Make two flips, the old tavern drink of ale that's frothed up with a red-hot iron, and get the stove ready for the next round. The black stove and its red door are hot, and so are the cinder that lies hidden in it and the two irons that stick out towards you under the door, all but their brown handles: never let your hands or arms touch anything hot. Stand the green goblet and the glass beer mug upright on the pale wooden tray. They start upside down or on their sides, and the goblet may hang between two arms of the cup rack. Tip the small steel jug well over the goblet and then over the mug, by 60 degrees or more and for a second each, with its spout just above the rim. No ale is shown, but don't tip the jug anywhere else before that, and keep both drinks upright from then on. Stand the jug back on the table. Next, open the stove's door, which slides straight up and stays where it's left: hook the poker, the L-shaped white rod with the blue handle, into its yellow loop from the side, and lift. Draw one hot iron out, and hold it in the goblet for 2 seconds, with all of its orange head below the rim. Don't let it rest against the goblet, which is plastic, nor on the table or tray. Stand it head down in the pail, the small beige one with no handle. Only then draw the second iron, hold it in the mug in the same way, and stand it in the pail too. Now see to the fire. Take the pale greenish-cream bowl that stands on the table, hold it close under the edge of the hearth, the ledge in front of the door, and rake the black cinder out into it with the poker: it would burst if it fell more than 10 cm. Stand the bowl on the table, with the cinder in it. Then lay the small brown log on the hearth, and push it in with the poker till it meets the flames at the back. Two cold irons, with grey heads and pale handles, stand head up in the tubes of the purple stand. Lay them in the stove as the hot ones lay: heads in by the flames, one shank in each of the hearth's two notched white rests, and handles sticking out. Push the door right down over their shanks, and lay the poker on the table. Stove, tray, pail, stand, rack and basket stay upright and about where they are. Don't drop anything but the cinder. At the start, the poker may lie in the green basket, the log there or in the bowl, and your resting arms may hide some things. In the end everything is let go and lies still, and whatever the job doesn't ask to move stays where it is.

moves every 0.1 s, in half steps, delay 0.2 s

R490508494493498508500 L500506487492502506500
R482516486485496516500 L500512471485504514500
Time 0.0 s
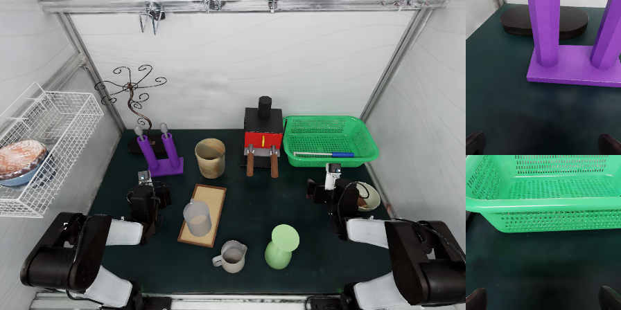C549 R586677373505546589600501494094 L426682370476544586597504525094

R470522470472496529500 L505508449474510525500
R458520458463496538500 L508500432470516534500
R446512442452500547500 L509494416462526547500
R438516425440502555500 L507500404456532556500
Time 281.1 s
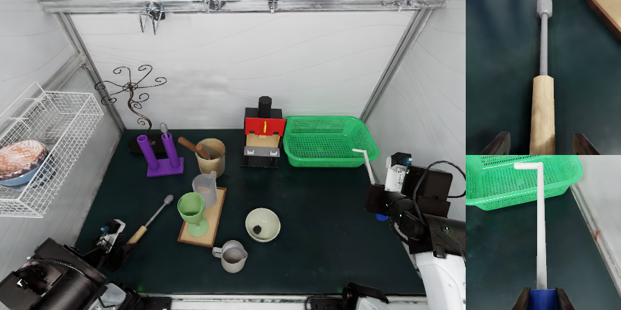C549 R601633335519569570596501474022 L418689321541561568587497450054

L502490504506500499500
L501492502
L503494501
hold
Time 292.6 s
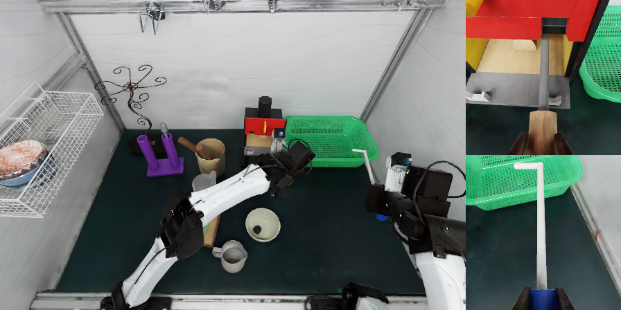C549 R601633335519569570596501474022 L539650381502557582600499498022

L512502497496508497490
L512502497496508497490
L512504497496508497490
L510502498496506497490
L506500499
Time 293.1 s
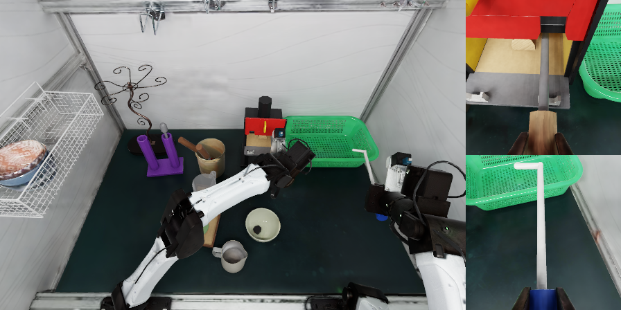C549 R601633335519569570596501474022 L539651381504558582600499496022

hold
hold
hold
hold
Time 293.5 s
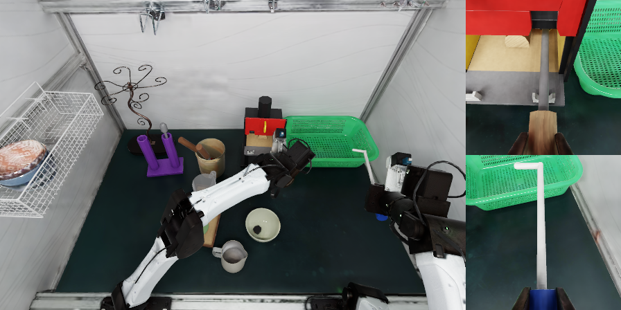C549 R601633335519569570596501474022 L540651380506559581600498494022

hold
L501502506
L503508512
L503510512501500497490
L504514509503500496490
L505520506
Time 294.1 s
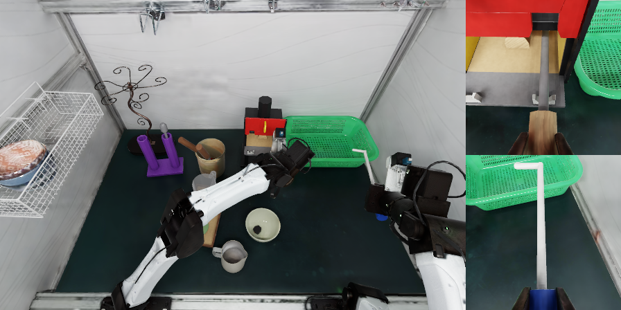C549 R601633335519569570596501474022 L540651381506558581600497495022

L504526500
L501518497501500502490
L499512498499500503490
L498508496
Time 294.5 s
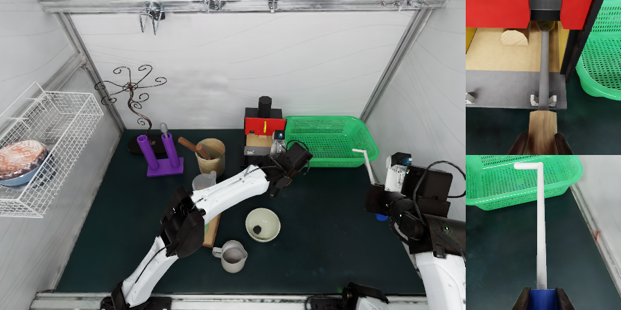C549 R601633335519569570596501474022 L540655382506558581600497495022

L498506496
L498506496
L498506496
L498506496499500503514
L498506496499500503505
L498506496
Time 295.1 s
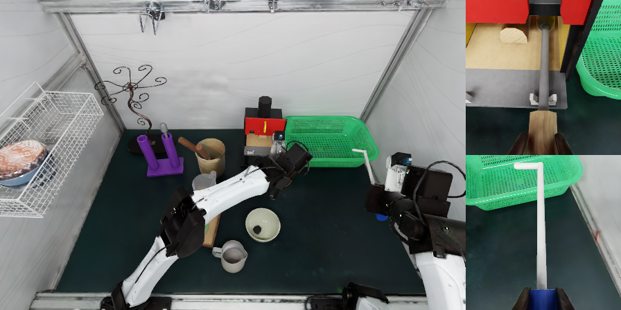C549 R601633335519569570596501474022 L540655382506558581600497495022

L498506496
L498506496
L498504496
L498504496
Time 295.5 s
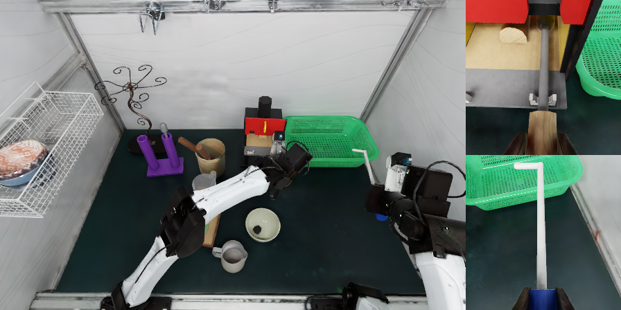C549 R601633335519569570596501474022 L540655382506558581600497495027

L496504497
L497504499
L497504499
hold
L500502500500500500530
L500500500500500500530
L500500500500500500516
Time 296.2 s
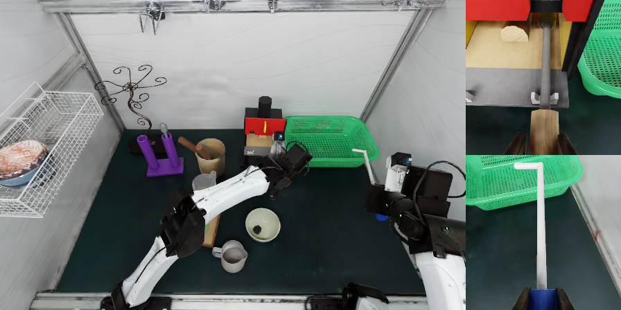C549 R601633335519569570596501474022 L540656382505559581600498495040

hold
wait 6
L496496486500498500500
L490490474499494503500
L487468453
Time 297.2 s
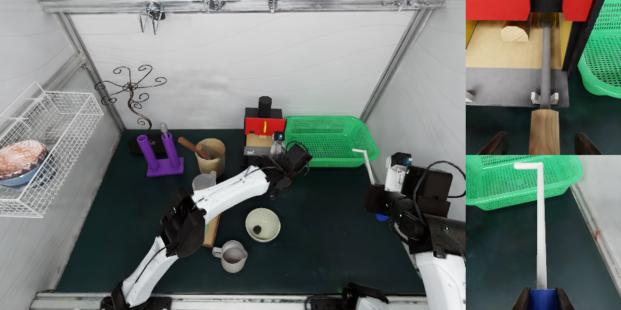C549 R601633335519569570596501474022 L540656382505559581600498495056

L491438434
L497414437503500483500
L496394451505502469500
L467382482511506462500
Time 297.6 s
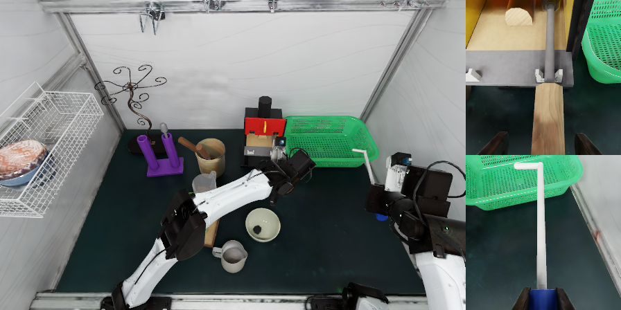C549 R601633335519569570596501474022 L540656374502561580600503495056

L444378504512510456500
L412382524519516465500
L397376540526522472500
L387380543537530480500
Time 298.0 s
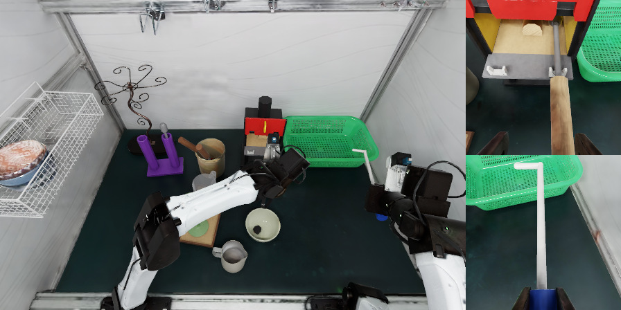C549 R601633335519569570596501474022 L529643371511558581599491493056

L388380540543536488500
L391382536550536489500
L393378535558538486500
L391388532559534481500
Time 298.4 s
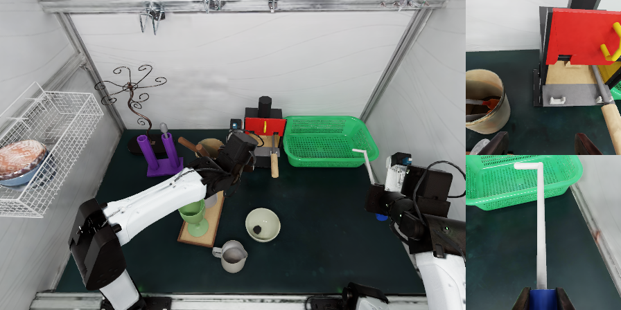C549 R601633335519569570596501474022 L504632377519546586598490483056

L388396529561532475500
L384416526560530473500
L381436524559530474500
L380464517554530483500
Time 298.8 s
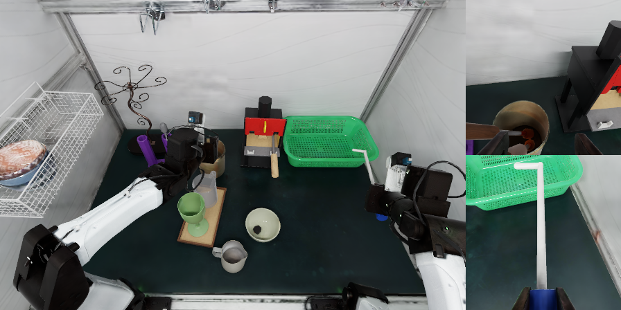C549 R601633335519569570596501474022 L478626383527527593596488476056

L383480514552532493500
L393492509548530504500
L404506512545528512500
L429508514538526515500
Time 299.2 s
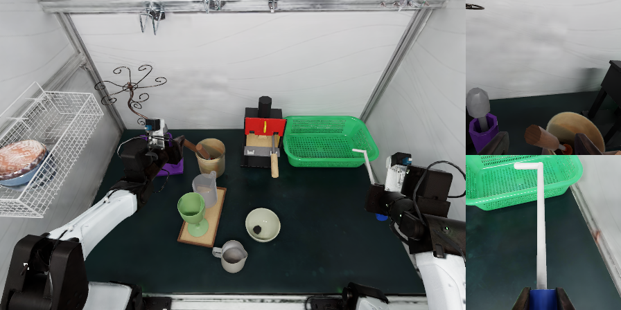C549 R601633335519569570596501474022 L450632388529512595595486473056

L444500518535524517500
L476482516528520511500
L496476515523516507500
L511464510520514504500
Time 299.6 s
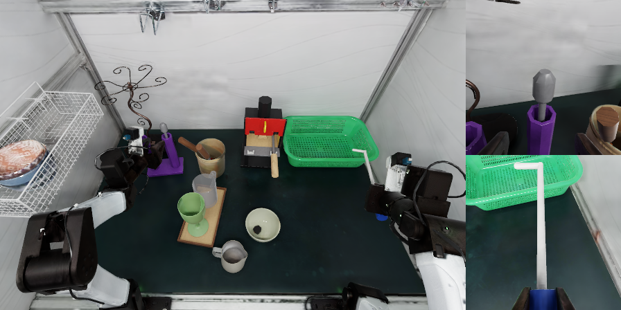C549 R601633335519569570596501474022 L435642392532507595595493469056

L514458507520512504500
L512456503517510503500
L512458503517508503500
L511460504515508504500
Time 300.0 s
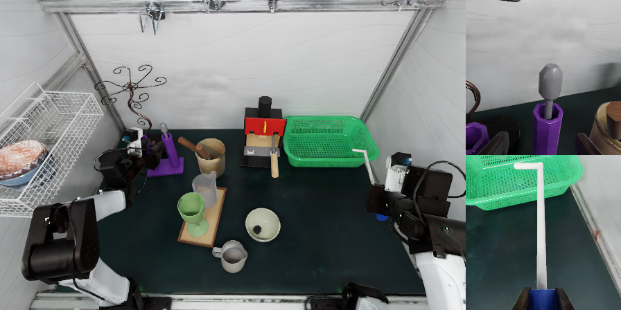C549 R601633335519569570596501474022 L435642393534505594594494466056

L510462502514508502500
L508468503512508503500
L507482501507506501500
L504492500
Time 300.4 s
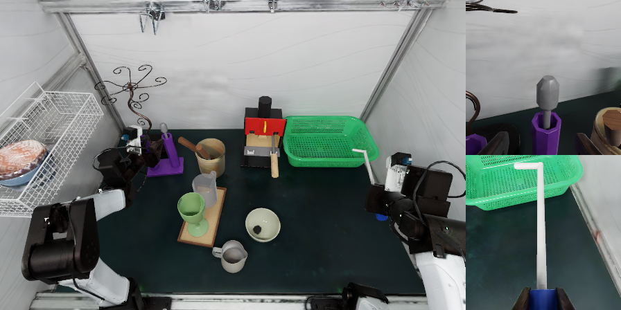C549 R601633335519569570596501474022 L436638393536501593593497464056

hold
hold
L498504501
L498504501
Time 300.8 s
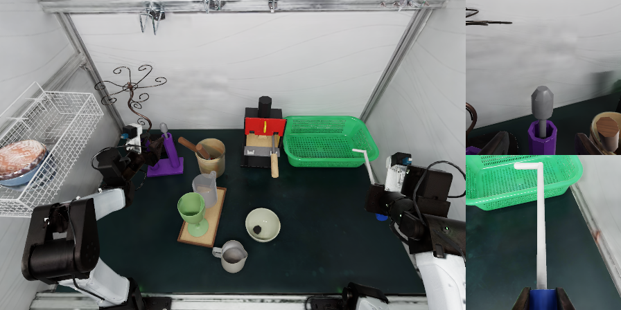C549 R601633335519569570596501474022 L437637393538499592592498462056

L498504501
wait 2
L502504514
L505506529496498497500
L514506549496500497500
L521504559
L524504551497502499500
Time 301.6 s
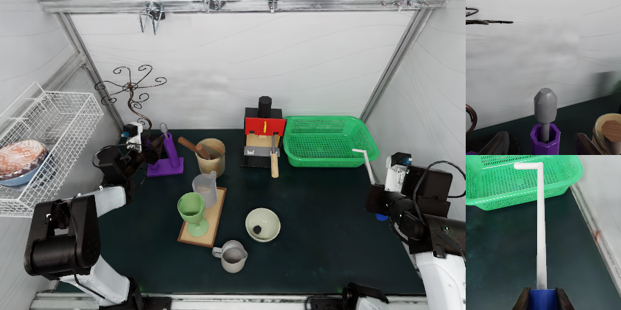C549 R601633335519569570596501474022 L436637397538499592592498462056

L518506538
L511506523
L511504519497500499500
L510504511
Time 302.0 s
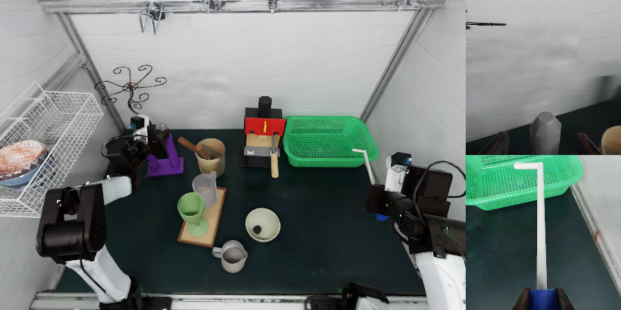C549 R601633335519569570596501474022 L440636404540498592592498460056

L505506506
L504508503
L503508501
L503508501
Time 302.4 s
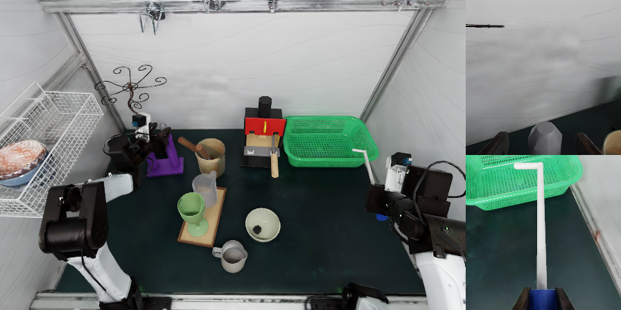C549 R601633335519569570596501474022 L441636405540498592592498460056

L501508502
L501506502
L501504502
hold
hold
